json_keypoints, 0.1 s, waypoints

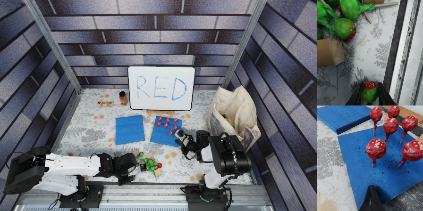R 275 -182 31, 53 68 -51, 80 -60 4, 0. L 78 64 19, 5 -34 -94, -99 -17 1, 26. Camera -142 -76 873, 64 0 -77, 0 -100 0
{"right": {"points": [211.0, -263.5, 92.0, 266.9, -176.2, 30.8, 282.9, -188.2, 31.5]}, "left": {"points": [71.4, 105.0, 131.2, 54.9, 60.2, 18.7, 100.3, 67.9, 18.4]}}

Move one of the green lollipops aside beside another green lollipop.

{"right": {"points": [205.5, -263.3, 85.1, 257.9, -176.8, 19.7, 274.4, -189.4, 19.6]}, "left": {"points": [76.5, 99.7, 134.3, 55.8, 52.7, 22.4, 110.3, 61.7, 22.2]}}
